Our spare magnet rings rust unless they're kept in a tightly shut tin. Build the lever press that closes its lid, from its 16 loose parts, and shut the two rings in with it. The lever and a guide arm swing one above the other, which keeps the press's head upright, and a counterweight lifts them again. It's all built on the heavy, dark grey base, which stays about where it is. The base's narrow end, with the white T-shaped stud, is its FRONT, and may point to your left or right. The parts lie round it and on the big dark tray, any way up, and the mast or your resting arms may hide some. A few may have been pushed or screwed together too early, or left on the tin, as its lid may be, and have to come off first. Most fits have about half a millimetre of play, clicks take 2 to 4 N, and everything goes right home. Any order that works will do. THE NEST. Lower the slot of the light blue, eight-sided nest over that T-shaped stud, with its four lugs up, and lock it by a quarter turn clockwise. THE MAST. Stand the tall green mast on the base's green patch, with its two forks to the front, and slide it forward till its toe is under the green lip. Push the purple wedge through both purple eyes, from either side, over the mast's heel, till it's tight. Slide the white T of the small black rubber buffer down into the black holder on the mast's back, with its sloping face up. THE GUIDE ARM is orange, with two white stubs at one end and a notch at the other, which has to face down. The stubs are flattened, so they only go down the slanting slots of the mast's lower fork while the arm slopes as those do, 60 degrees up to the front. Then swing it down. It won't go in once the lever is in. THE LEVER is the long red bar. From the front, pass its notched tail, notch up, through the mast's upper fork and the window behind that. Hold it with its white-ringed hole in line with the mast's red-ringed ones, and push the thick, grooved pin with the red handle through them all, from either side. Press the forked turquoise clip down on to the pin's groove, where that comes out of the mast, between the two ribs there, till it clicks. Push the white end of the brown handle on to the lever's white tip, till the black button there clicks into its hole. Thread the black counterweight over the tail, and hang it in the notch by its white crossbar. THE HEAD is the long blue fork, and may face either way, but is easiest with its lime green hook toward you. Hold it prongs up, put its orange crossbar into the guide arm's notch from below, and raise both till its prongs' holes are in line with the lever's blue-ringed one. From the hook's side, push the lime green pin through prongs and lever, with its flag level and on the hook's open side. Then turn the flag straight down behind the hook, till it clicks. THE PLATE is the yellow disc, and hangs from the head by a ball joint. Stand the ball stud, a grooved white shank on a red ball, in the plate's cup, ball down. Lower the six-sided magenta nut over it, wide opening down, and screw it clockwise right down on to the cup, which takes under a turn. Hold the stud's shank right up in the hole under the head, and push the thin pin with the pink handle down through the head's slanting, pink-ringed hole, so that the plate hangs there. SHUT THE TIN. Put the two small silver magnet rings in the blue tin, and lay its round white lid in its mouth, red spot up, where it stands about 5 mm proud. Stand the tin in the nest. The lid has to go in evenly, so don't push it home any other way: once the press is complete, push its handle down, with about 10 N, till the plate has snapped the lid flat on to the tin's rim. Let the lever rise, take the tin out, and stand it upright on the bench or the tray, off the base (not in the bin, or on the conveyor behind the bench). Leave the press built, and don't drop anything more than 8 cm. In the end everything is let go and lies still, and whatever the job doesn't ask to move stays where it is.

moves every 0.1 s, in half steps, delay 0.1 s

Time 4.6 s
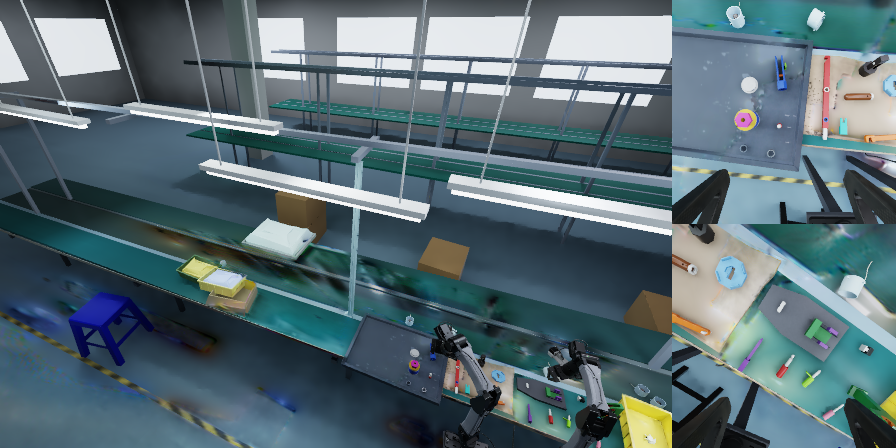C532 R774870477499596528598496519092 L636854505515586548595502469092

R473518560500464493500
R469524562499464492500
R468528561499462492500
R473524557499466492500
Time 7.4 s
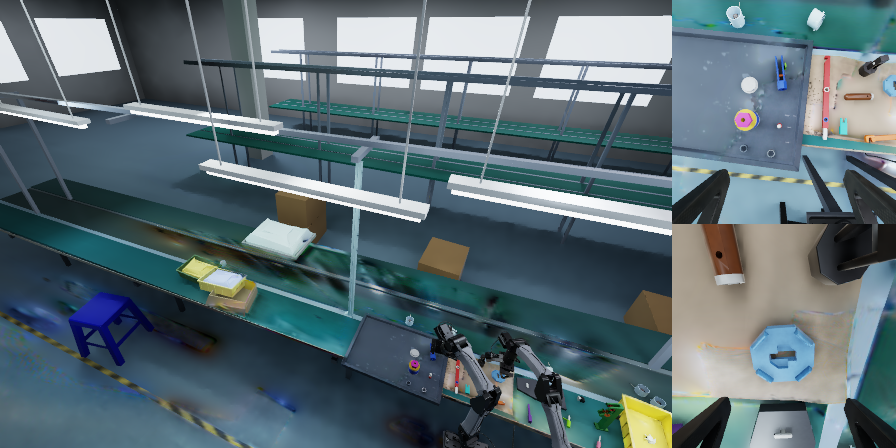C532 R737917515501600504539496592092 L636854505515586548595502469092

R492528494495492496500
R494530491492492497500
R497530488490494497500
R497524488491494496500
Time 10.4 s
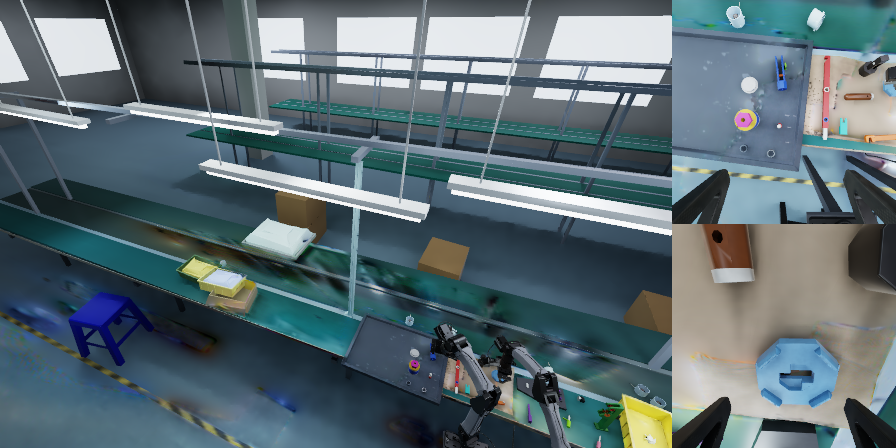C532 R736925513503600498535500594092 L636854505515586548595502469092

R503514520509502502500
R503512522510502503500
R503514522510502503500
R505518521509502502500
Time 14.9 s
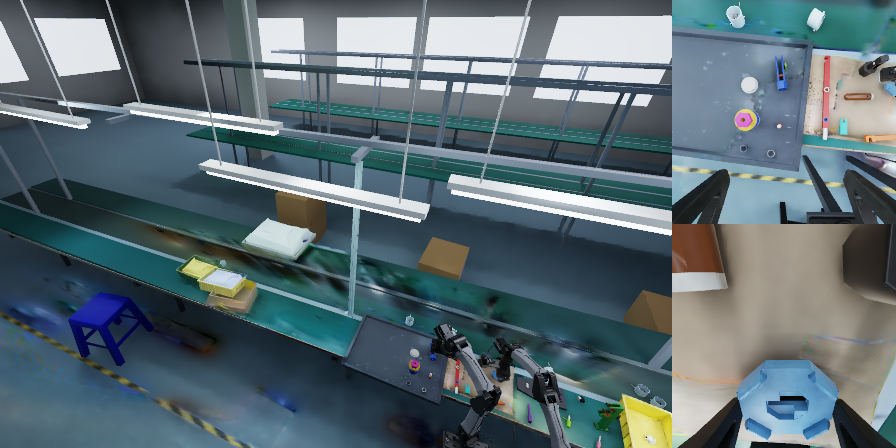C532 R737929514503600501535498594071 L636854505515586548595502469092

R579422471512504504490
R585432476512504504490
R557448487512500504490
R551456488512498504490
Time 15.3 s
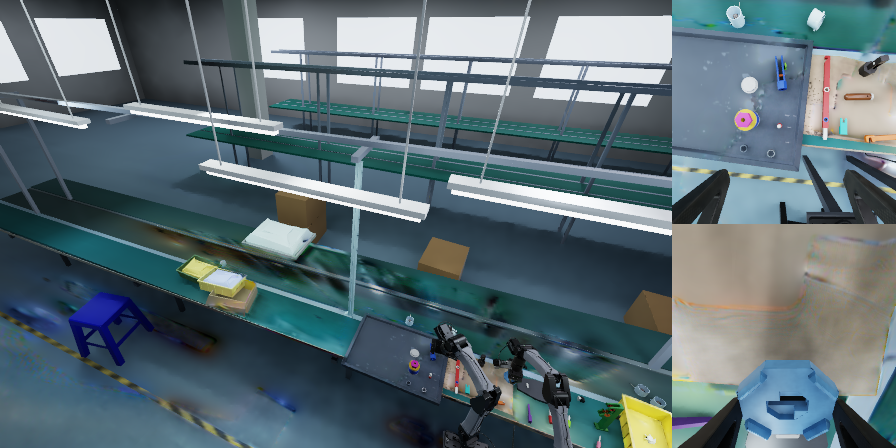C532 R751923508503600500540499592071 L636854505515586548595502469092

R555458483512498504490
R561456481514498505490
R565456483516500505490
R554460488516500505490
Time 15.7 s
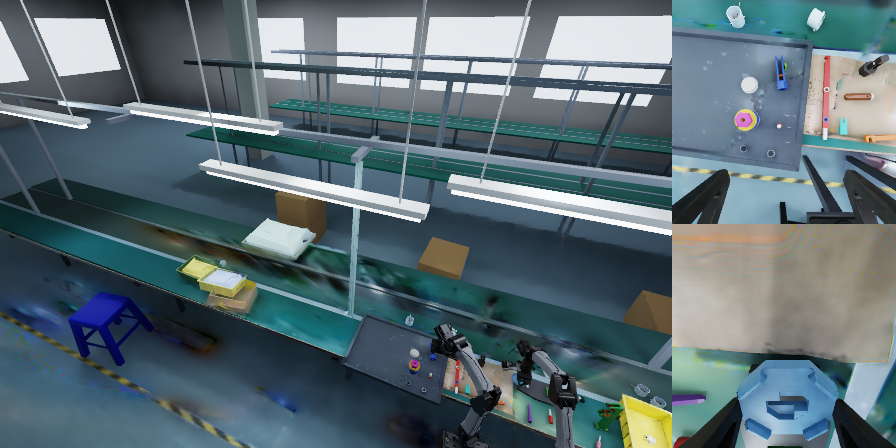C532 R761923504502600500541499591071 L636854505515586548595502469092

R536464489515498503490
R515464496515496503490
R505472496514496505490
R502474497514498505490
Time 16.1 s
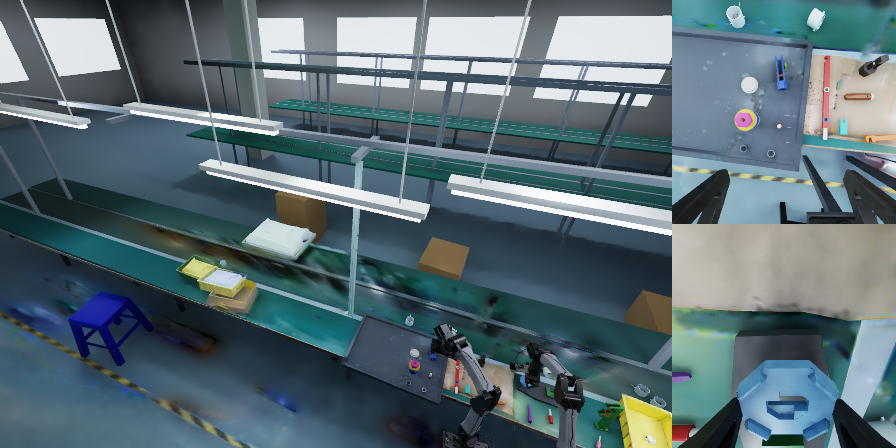C532 R769923502503600501542498591071 L636854505515586548595502469092

R505476496514498505490
R507476498514500505490
R500470503514500505490
R495470504514498505490
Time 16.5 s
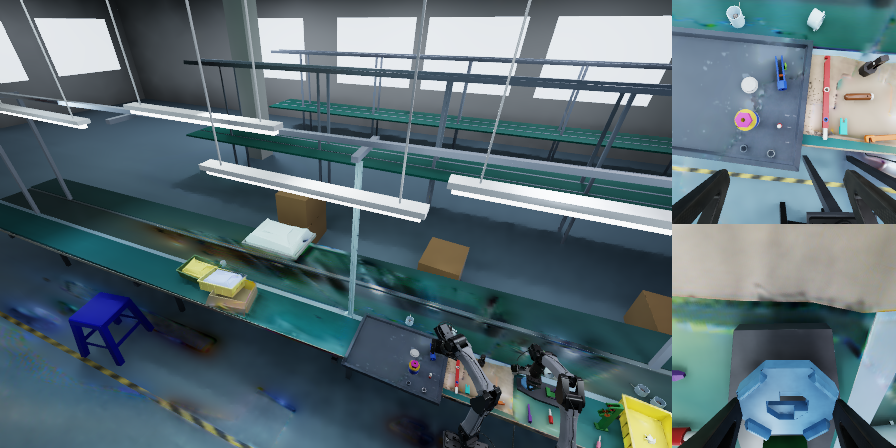C532 R771926500502600500542499591071 L636854505515586548595502469092

R493472502512498504490
R491478498512498504490
R494476498512500504490
R494472501512500504490
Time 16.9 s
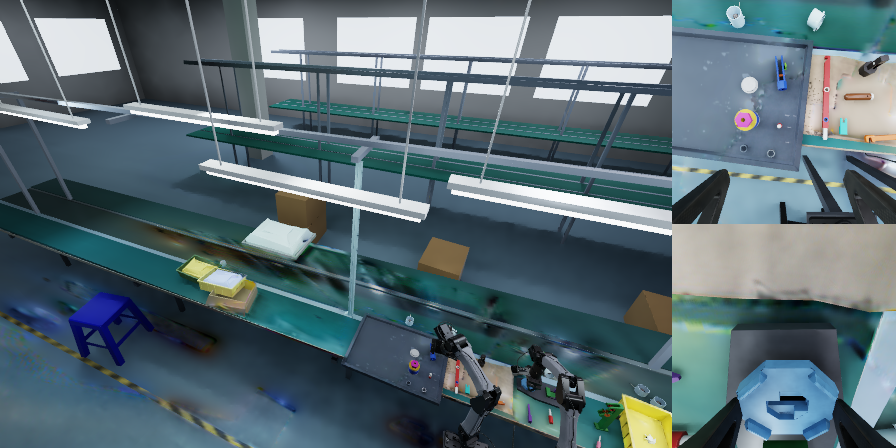C532 R771927500502600501541498591071 L636854505515586548595502469092

R494472501509500504490
R493472500509500504490
R493472500509500504490
R493472500509500504490
R494472501509500504490
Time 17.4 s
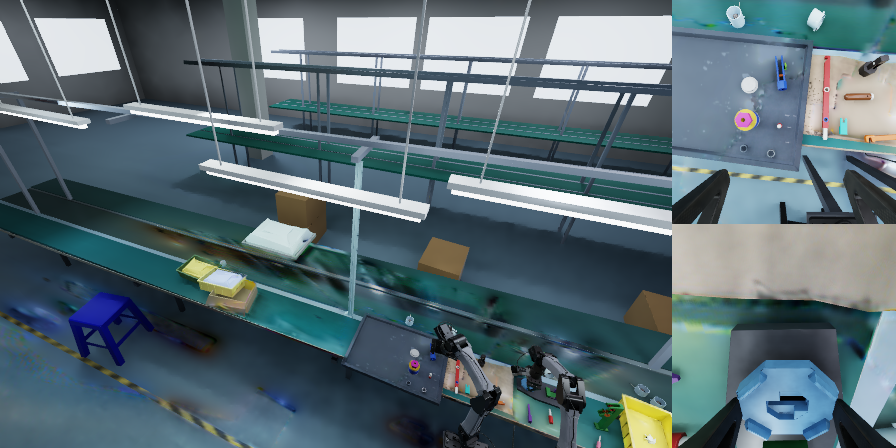C532 R771927499502600502541498591071 L636854505515586548595502469092

R493472502509500504490
R495476506508500503490
R495486504
R497498500
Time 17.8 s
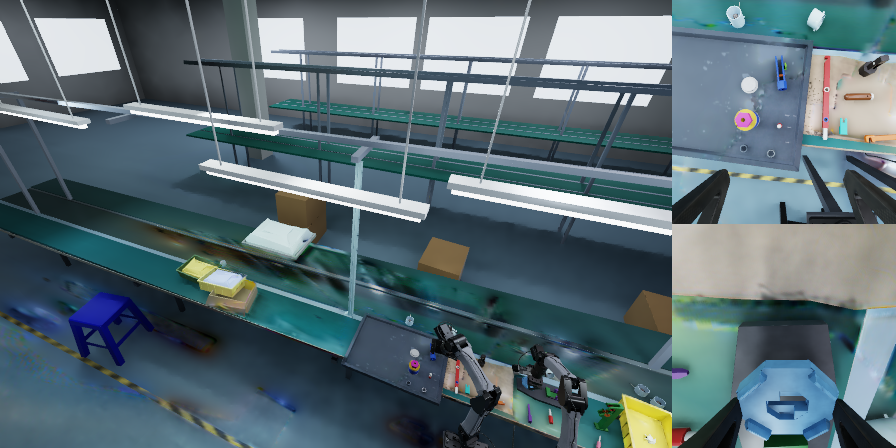C532 R770923500501600505541495591071 L636854505515586548595502469092

hold
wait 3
R501504498
R501504498
R502506497
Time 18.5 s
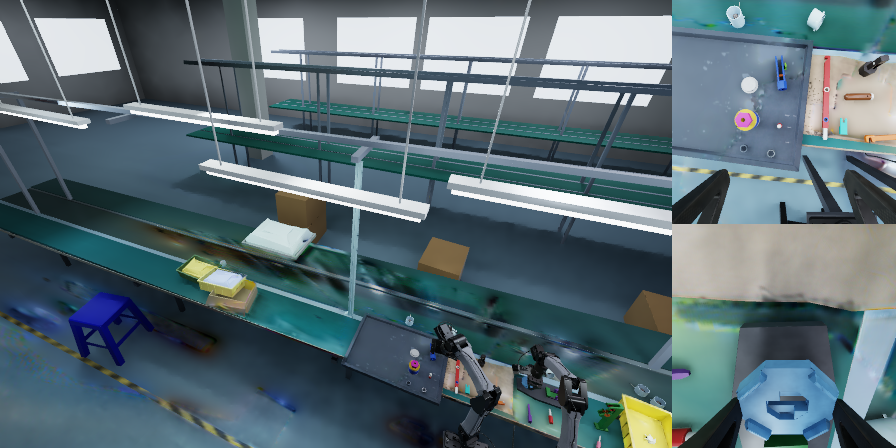C532 R770923500500600505541495591071 L636854505515586548595502469092

R502506497
R504506498497500500490
R504504498
R503504500
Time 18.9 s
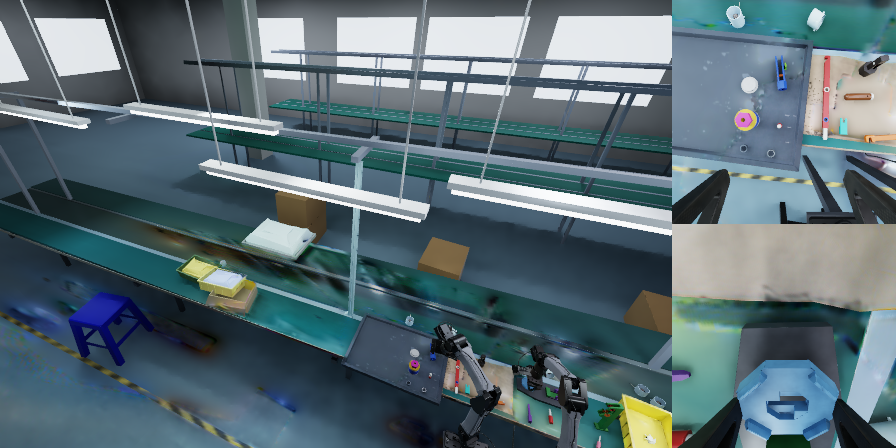C532 R770924499500600505541496591071 L636854505515586548595502469092

R503506500
R503508500
R503508500
R503510500
R503512500496500502490
R501514498
R500516500
R500518500
R500520500494500501490
R500520500493500500490
R498522499493500500490
R498524499492500501490
R498524499492500501490
R498524499492500501490
R498524499492500501490
R498524499493500500490
R498520499494500501490
R501510498
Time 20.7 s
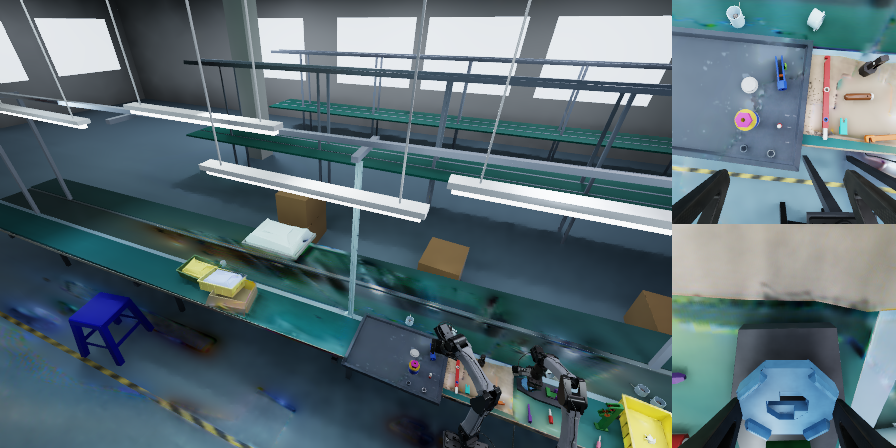C532 R770926499499600503541497591071 L636854505515586548595502469092

hold
hold
R500504500498500499504
R500506500
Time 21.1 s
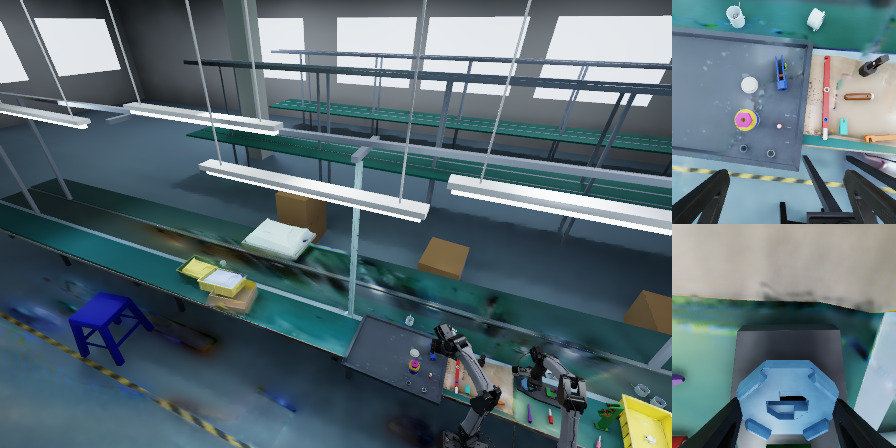C532 R770927499499600502541498591071 L636854505515586548595502469092

R502510501
R504514501497500500500
R504514501
R502514501
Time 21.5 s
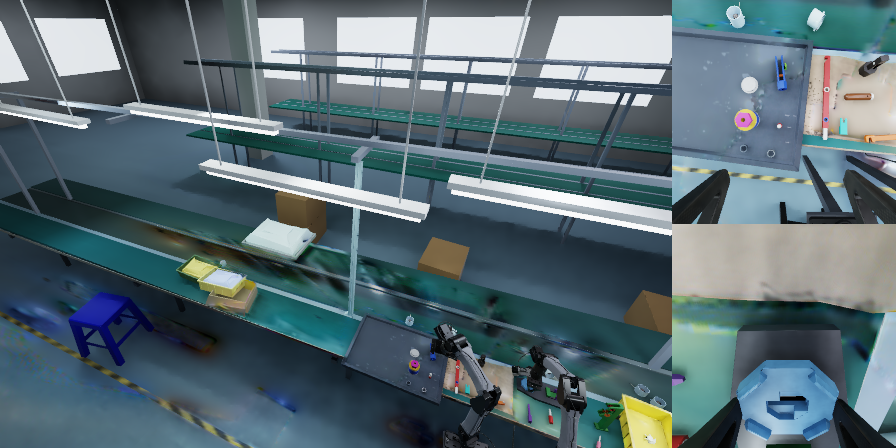C532 R770927499499600502541499591071 L636854505515586548595502469092

R502514501
R502514501
R502514501
R502514501
R502514501
R502514501
R500514500
R501514498
R501514498
R500514497
R500514497
R502512497500500500500
R504512495503500502500
R498516489500500497500
R495520484496500495500
R493520482492500494500
R495520484489500494500
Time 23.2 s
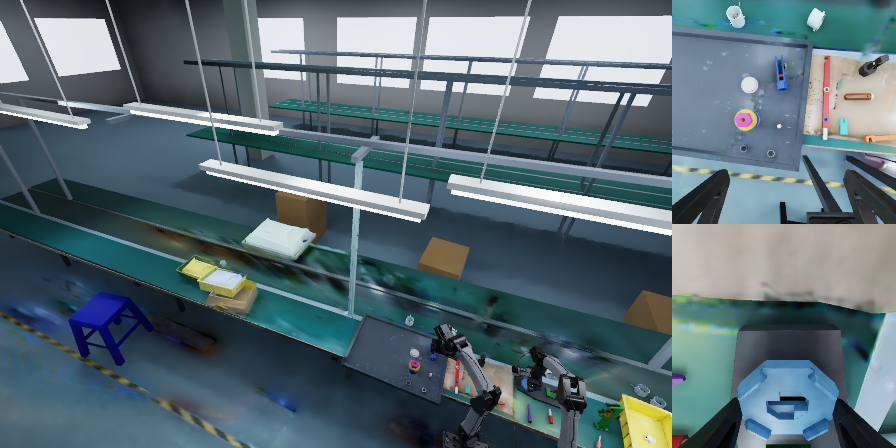C532 R770927499499600502541499591071 L636854505515586548595502469092

R496520489488500499500
R498520499489502502500
R503520500495502506500
R504518498500502510500
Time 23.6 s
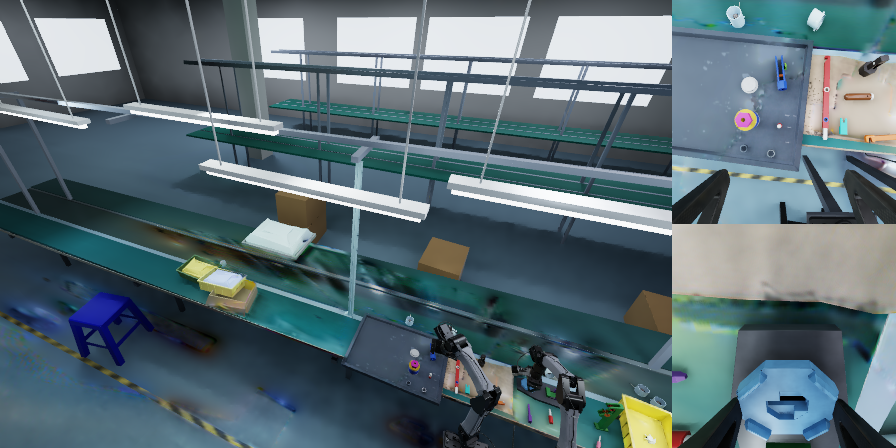C532 R770927499499600499541501591071 L636854505515586548595502469092

R502520494502502507500
R500520490505500504500
R498522493504500498500
R494522495501500496500
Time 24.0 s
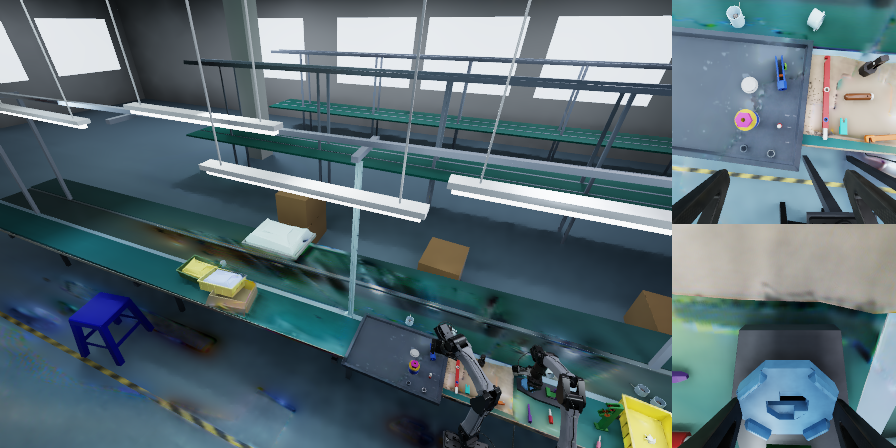C532 R771927499497600500541501591071 L636854505515586548595502469092

R494522495
R499522494
R499522494
R499522494
R499522494
R499522494
R499522494
R499522494
R499522494
R499522494
R499522494
R499522494
R499522494
R500518497501500496500
R501514498505498496500
R500518487503500492500
R498522479500500490500
R495522479494500488500
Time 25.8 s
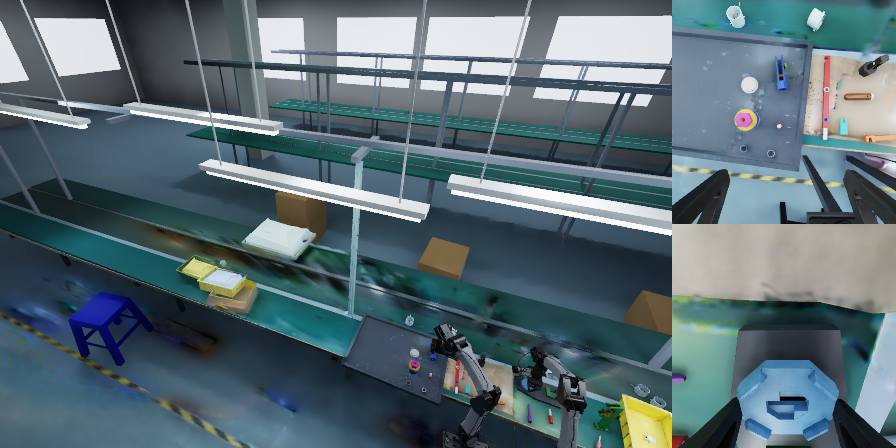C532 R771927499498600502541499591071 L636854505515586548595502469092

R491522481487500488500
R492522484485502494500
R494522488483504500500
R498522496487504508500
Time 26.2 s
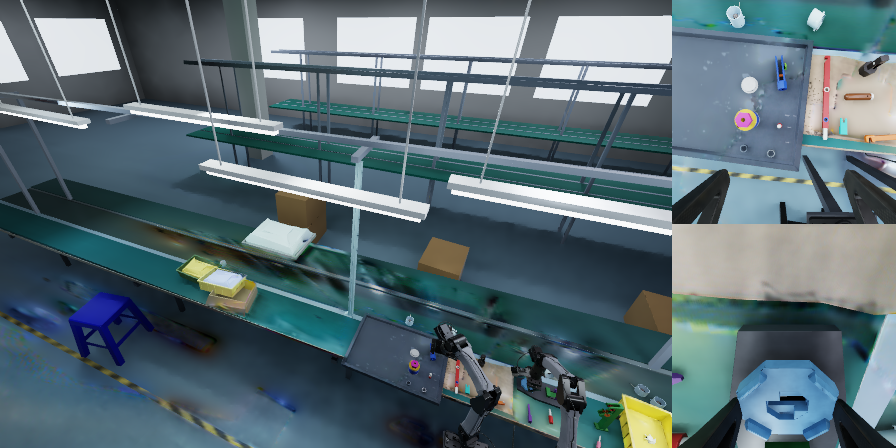C532 R770927499501600501540498592071 L636854505515586548595502469092

R498522499489504512500
R498524499493504512500
R498522499500502513500
R500522497507502510500
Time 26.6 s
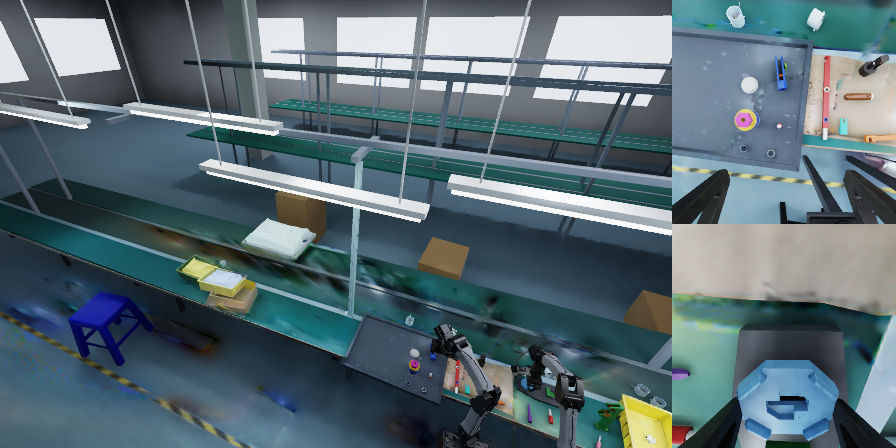C532 R770927499498600496541504591071 L636854505515586548595502469092

R498522493508500506500
R496524489508500499500
R495524494504500495500
R494524495500500493500
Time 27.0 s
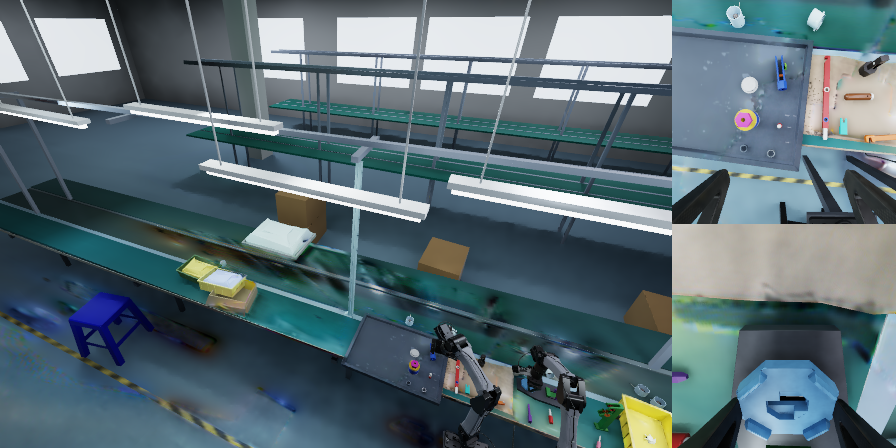C532 R770927499496600500541501591071 L636854505515586548595502469092

R496524495498500493500
R496524495498500493500
R498524493
R498524493
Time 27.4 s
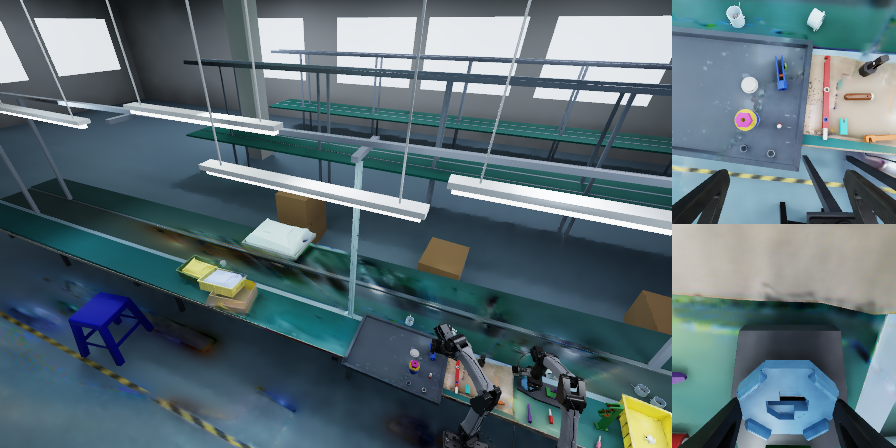C532 R770927499497600501541500591071 L636854505515586548595502469092

R496524495
R496524495
R496524495
R496524495
R498524493
R496524495
R498524496
R496524495
R496524495
R498518499501502498500
R498514499506502499500
R502516491507502498500
R506520485507502498500
R499522482500502493500
R491526478491500488500
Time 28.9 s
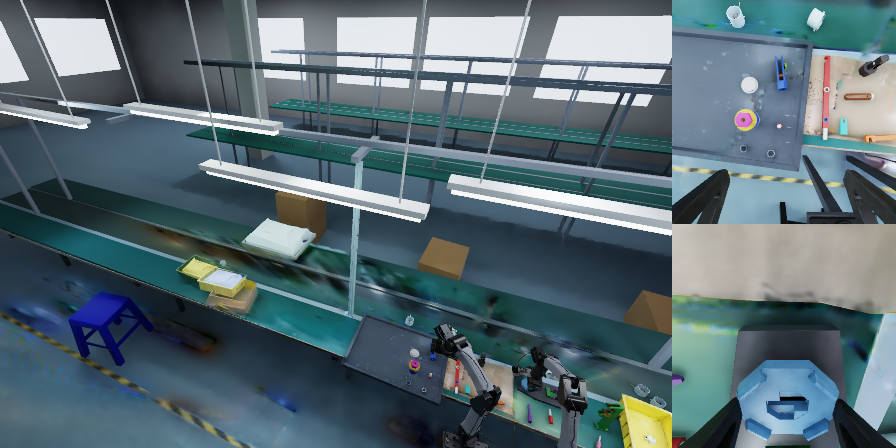C532 R770927499498600504540497591071 L636854505515586548595502469092

R491524481485502487500
R491524481481502489500
R495524484481504496500
R497524488480504503500
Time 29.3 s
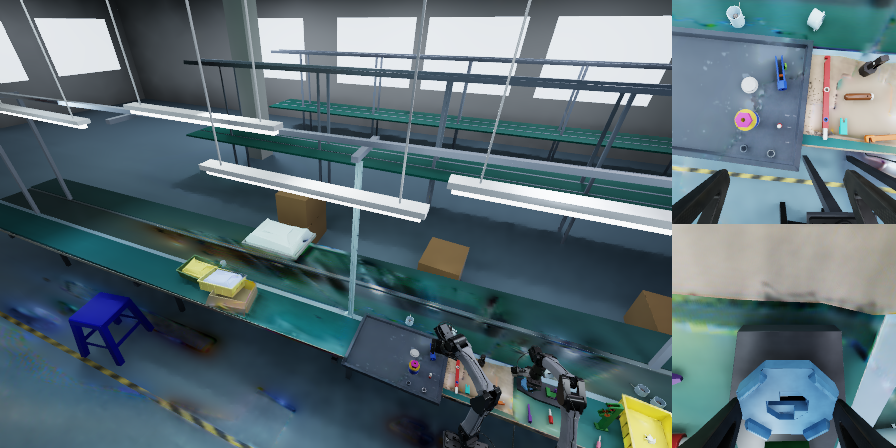C532 R770927499503600502540497592071 L636854505515586548595502469092

R496524492484504508500
R498524496488504513500
R500524497497504515500
R498524499504504518500
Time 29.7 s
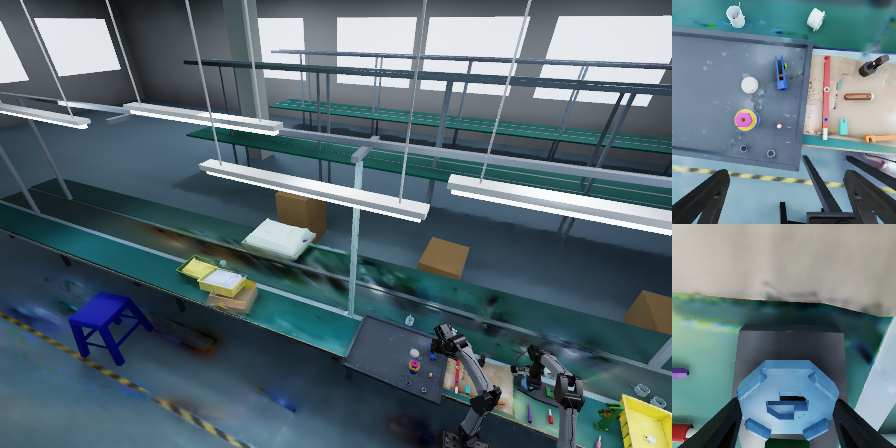C532 R770927499501600496540504592071 L636854505515586548595502469092

R500524497508502513500
R502526494511502508500
R499526492510500500500
R496526489506500495500
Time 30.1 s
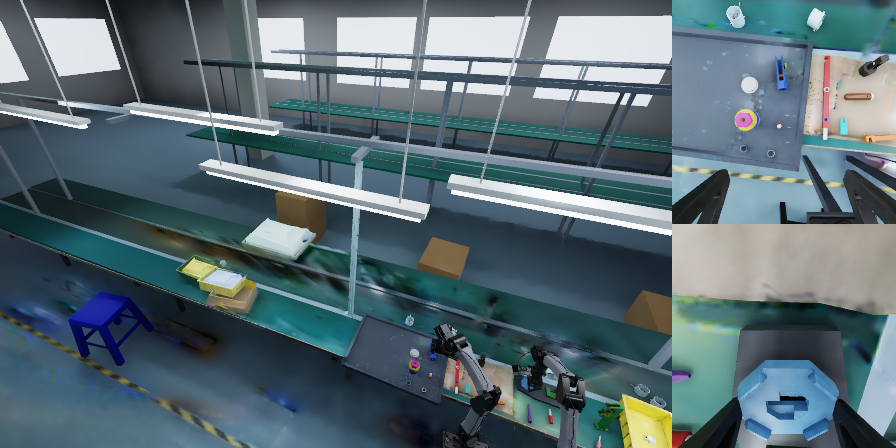C532 R770927499495600499541503591071 L636854505515586548595502469092

R493524492499500492500
R496526495496500489500
R496524495494500491500
R499524494496500492500
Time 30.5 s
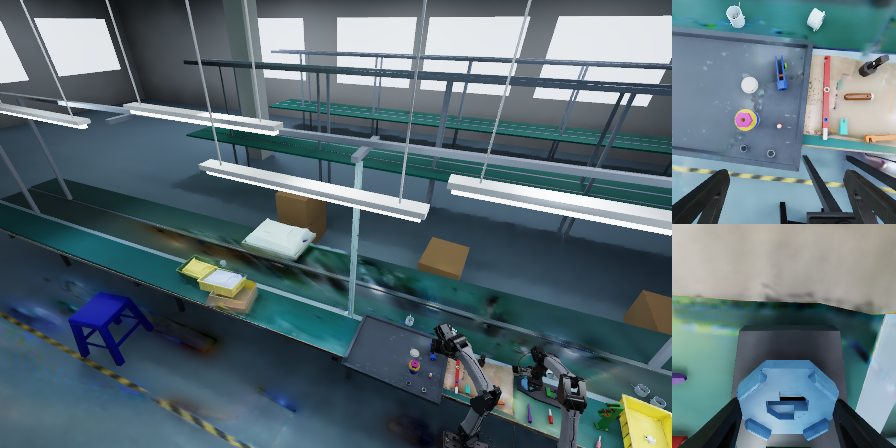C532 R770927499497600501541500591071 L636854505515586548595502469092

R499524494496502495500
R499524494
R498524496
R496524495
R499524494
R499524494
R499524494
R498524496
R499524494
R498524496
R498524496
R498508499500502497500
R498492503504502498500
R496488505505502496500
R495484506505502496500
R494488505505502496500
R494492505
R494494505504502498500
R494498505
R492498507
R492498507
R494498505
R492498507
R492498507
R494498505
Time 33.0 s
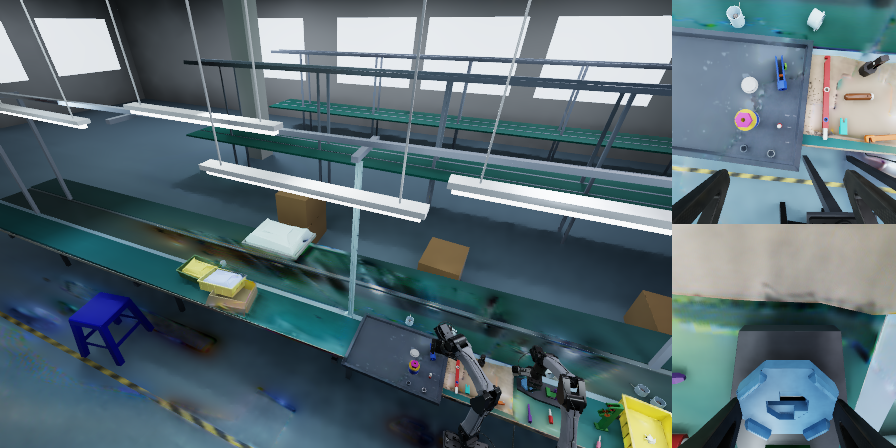C532 R770927499498600501540500591071 L636854505515586548595502469092

R494498505
R494498505
R494498505
R494498505
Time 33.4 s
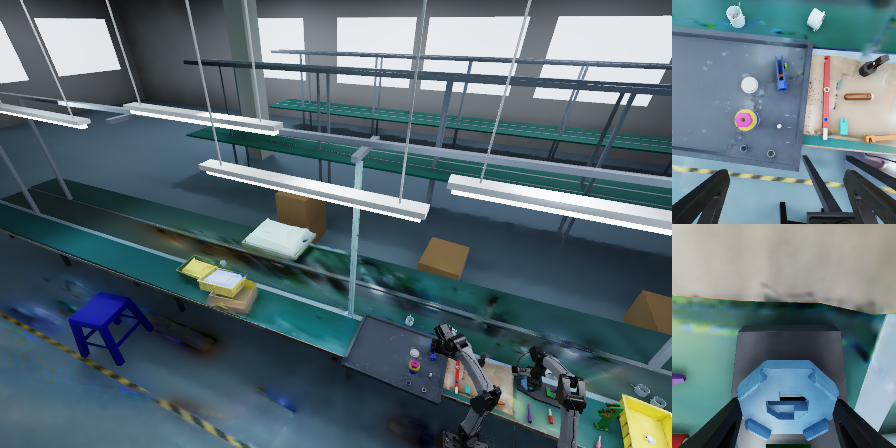C532 R770927499499600501541499591071 L636854505515586548595502469092

R494498505
R494498505
R494498505
R494498505
R496490505
R498484503
R496480502506498499500
R495478504507498500500
R495474504507498500500
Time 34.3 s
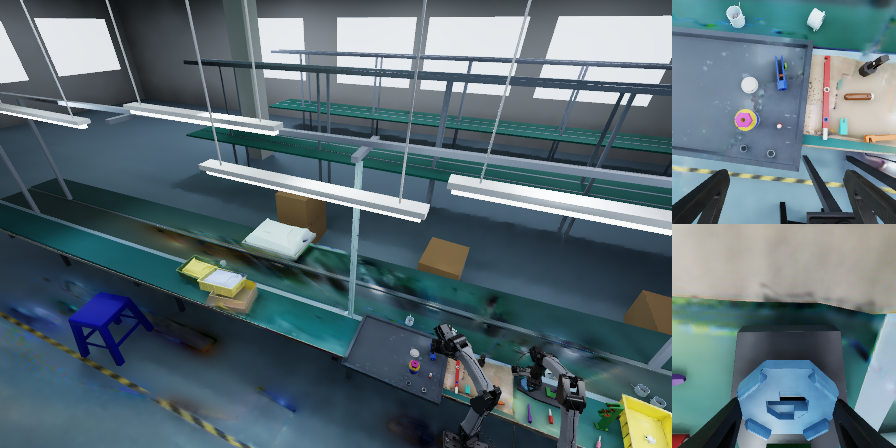C532 R770927499500600501541499591071 L636854505515586548595502469092

R495472504507498500500
R495474504507498500500
R495478504507498500500
R495480504
R495484504504498501500
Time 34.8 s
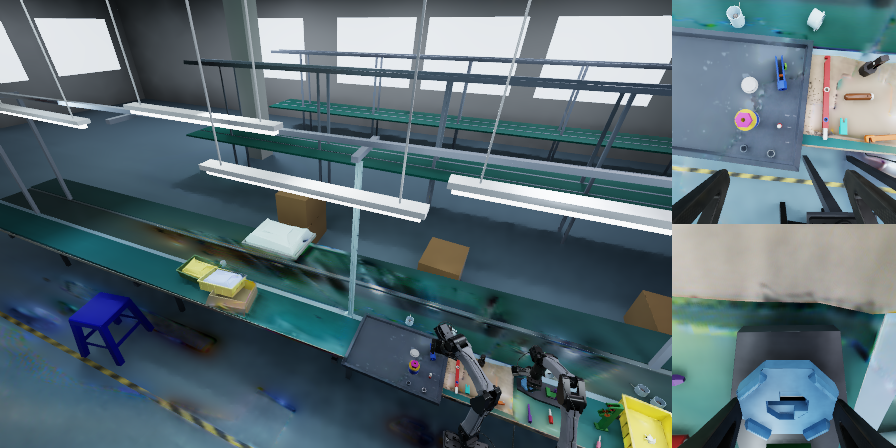C532 R770927499500600502541498591071 L636854505515586548595502469092

R495486504
R495488504
R494490505502498501500
R494492505
R494496505
R494498505
R494498505
R494496505
R494496505
R494498505
R494498505
R494498505
R494498505
R494498505
R494498505
R494498505
R494498505
R494498505
R495498504
R494494501499500502500
R497492498
R497488498
R496484499
R494480498
R494476498
R494472501
R494468505
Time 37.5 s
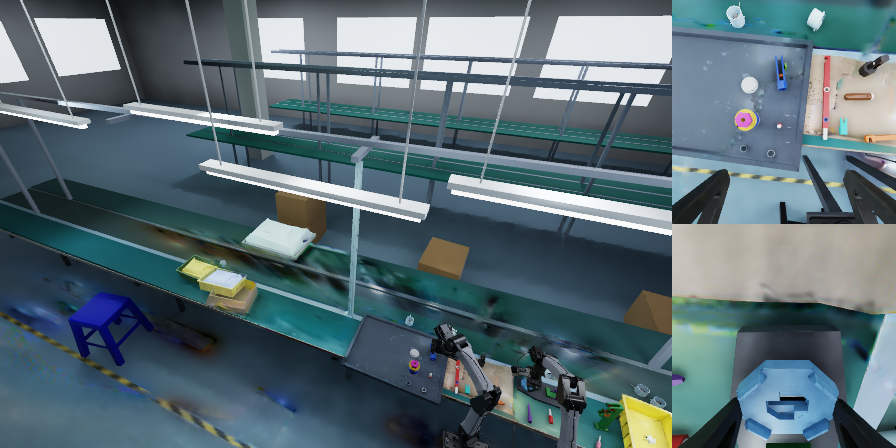C532 R770927499501600502541498591071 L636854505515586548595502469092

R499468504
R508474496
R510480487494504501500
R509482484493504502500
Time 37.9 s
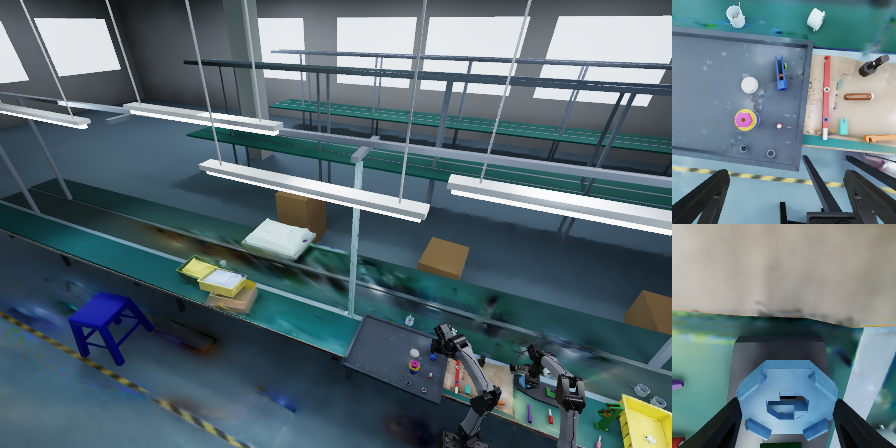C532 R768925502501600505539495592071 L636854505515586548595502469092

R509482484493504502500
R509482484493504502500
R507484483492502501500
R505492479492502501500
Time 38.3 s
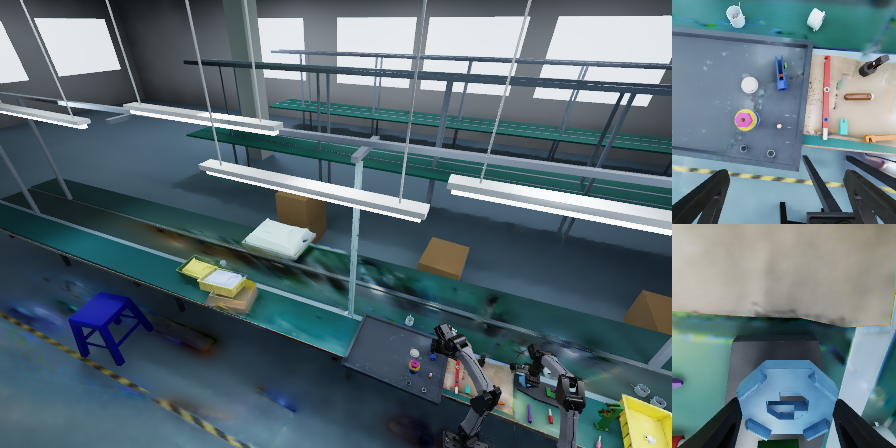C532 R768924502500600506539495592071 L636854505515586548595502469092

R504496481492502501500
R505500484493502500500
R504498491
hold
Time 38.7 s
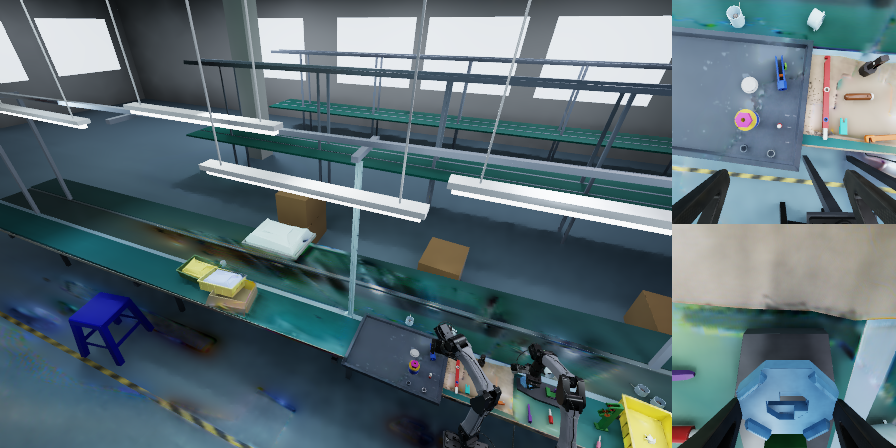C532 R769923500500600502540498592071 L636854505515586548595502469092

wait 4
R502504504
R502506504
R503510502
R505512504
R505516504
R506518502
R505520504
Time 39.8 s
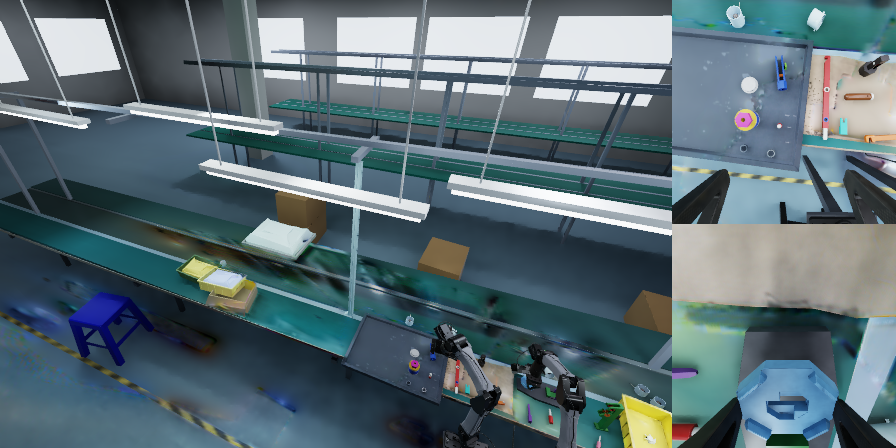C532 R769923500500600501541499591071 L636854505515586548595502469092

R505522504
R505524504
R506526502
R505524504
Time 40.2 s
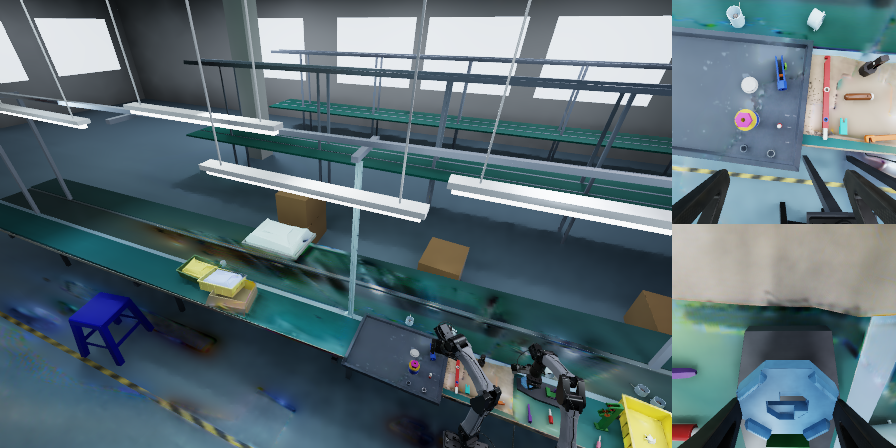C532 R769923500500600501541499591071 L636854505515586548595502469092

R503522502
R502522501
R502522501
R502522501
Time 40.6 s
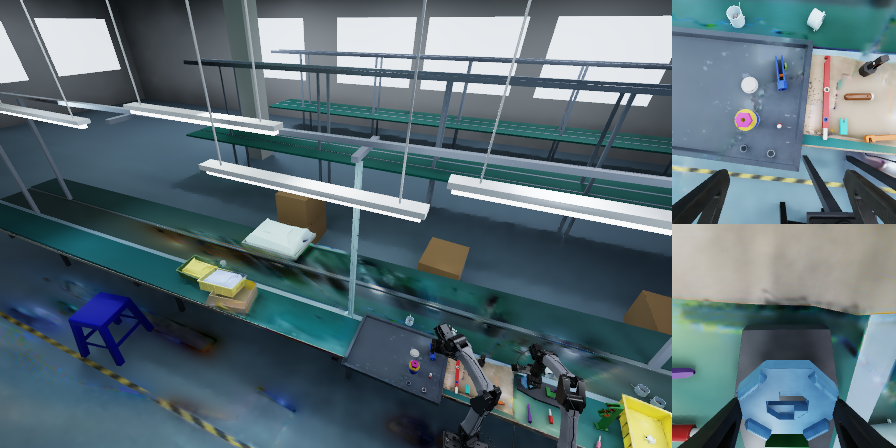C532 R769924500500600501541499591071 L636854505515586548595502469092

R502518501
R502512504
R502506504
hold
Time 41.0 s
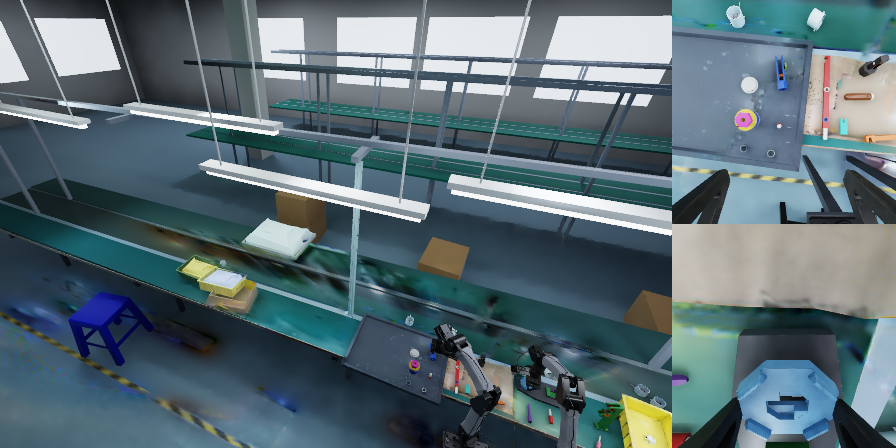C532 R770926500500600501541499591071 L636854505515586548595502469092

hold
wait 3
R500500497500500500500
R501500496
R501500496
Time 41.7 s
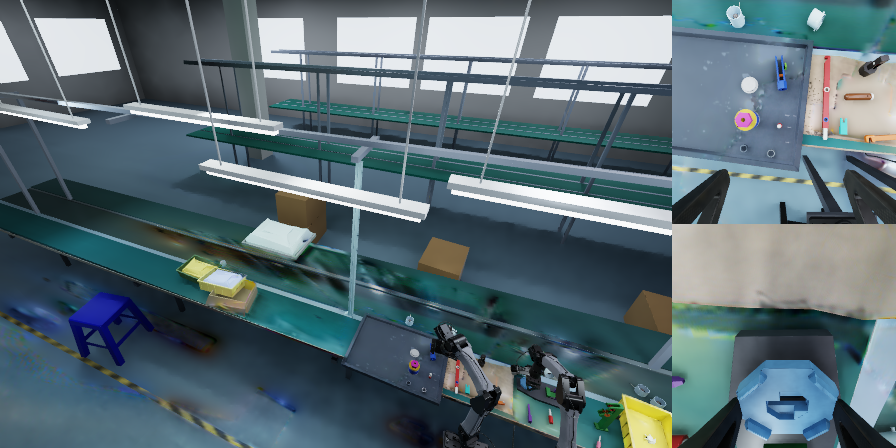C532 R770927500500600502541499591071 L636854505515586548595502469092

hold
R502494501
R502494501
R502494501
R502494501
R502494501
R502494501
R502494501
R502494501
R502494501
R502494501
R502494501
R502496501
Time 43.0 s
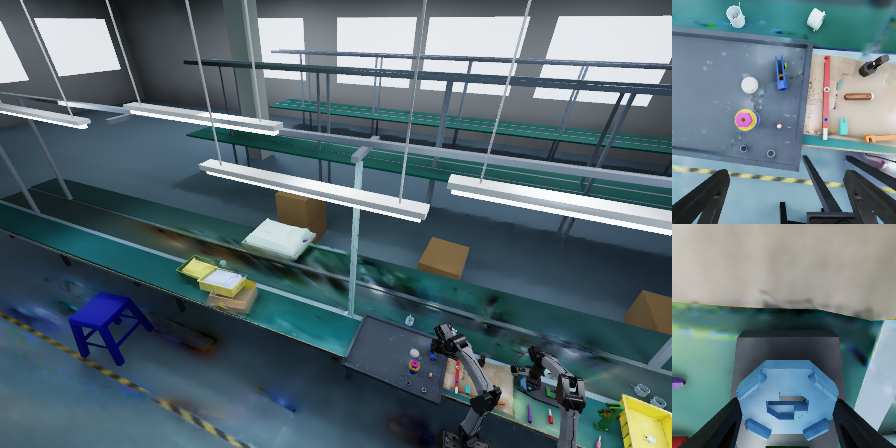C532 R770927500500600501541499591071 L636854505515586548595502469092

R500494500
R500492500
R500492500
R500498500
R500506500497500500500
R500508500
R500512500
R499516502
R499516502
R499516502
R499516502
R499516502
R499516502
R499516502
R499516502
R498514499
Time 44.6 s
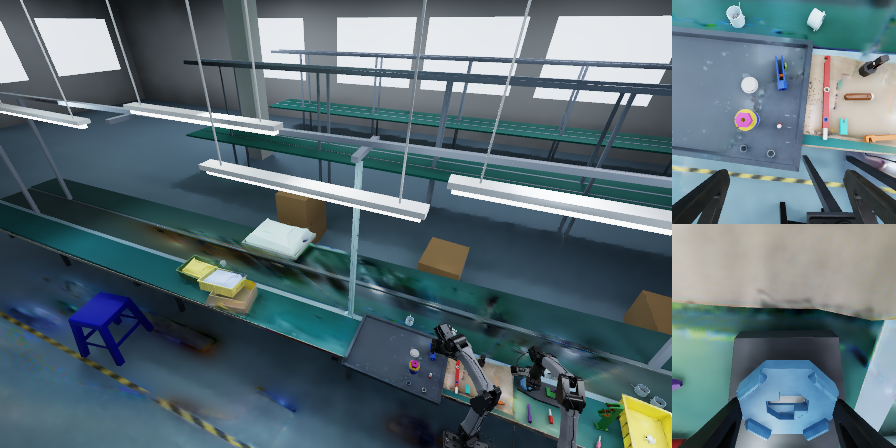C532 R770928500500600501541499591071 L636854505515586548595502469092

R498508499
hold
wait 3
R497500500500516500509
R495498504503532500500
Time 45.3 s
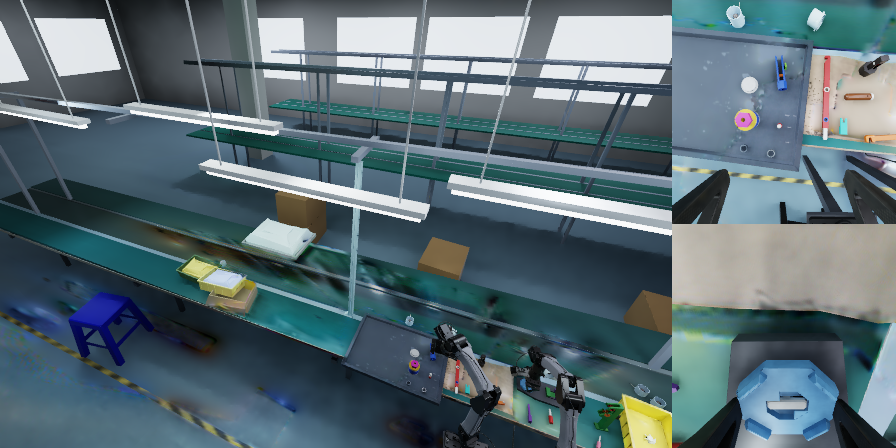C532 R770929500500600501541499591071 L636854505515586548595502469092

R495498504503544500500
R496498502503552500500
R497498500503556500500
R498498499502558501500
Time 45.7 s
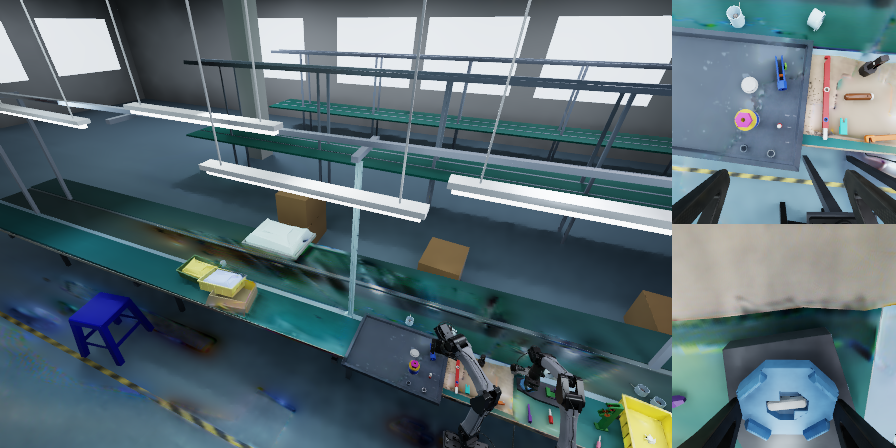C532 R770929500500600501557499582072 L636854505515586548595502469092

R498498499502560501500
R497498500502562501500
R497498500502562501500
R497498500502562501500
